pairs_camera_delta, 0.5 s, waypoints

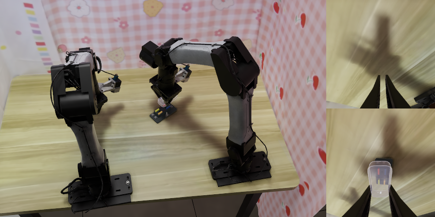R 4 -33 1191, -5 57 82, 66 63 -40, 37. L -241 7 1176, 0 63 78, 65 59 -48, 13. Camera 980, 0 -62 -78

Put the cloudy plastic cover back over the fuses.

R: position x=-14 y=+19 z=+1 rotation rx=-1.4 ry=+1.2 rz=+0.0 grip=-5 | L: position x=+0 y=-1 z=+0 rotation rx=-0.2 ry=+0.0 rz=+0.0 grip=-1
